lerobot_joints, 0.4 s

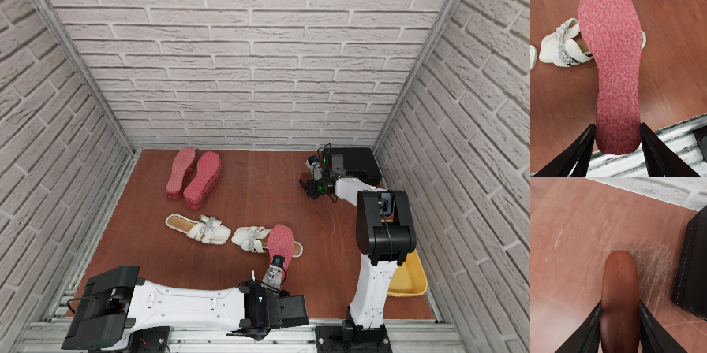R joints 2 118 77 -11 -12 -16, 511 -252 51, 57 23 -79, 38 -93 0, 43. L joints -85 109 76 -46 -28 -63, 111 -76 82, 48 -13 -87, -33 -94 -4, 56. Camera -52 -57 802, 63 -1 -78, 0 -100 1
{"right_j1.pos": 2.1, "right_j2.pos": 118.4, "right_j3.pos": 77.0, "right_j4.pos": -11.5, "right_j5.pos": -12.2, "right_j6.pos": -16.2, "right_grip.pos": 46, "left_j1.pos": -85.3, "left_j2.pos": 108.6, "left_j3.pos": 76.4, "left_j4.pos": -46.4, "left_j5.pos": -28.3, "left_j6.pos": -62.6, "left_grip.pos": 60}

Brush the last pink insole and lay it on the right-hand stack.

{"right_j1.pos": 2.1, "right_j2.pos": 118.4, "right_j3.pos": 77.0, "right_j4.pos": -11.5, "right_j5.pos": -12.2, "right_j6.pos": -16.2, "right_grip.pos": 30, "left_j1.pos": -85.1, "left_j2.pos": 107.8, "left_j3.pos": 76.9, "left_j4.pos": -46.1, "left_j5.pos": -28.7, "left_j6.pos": -62.0, "left_grip.pos": 48}
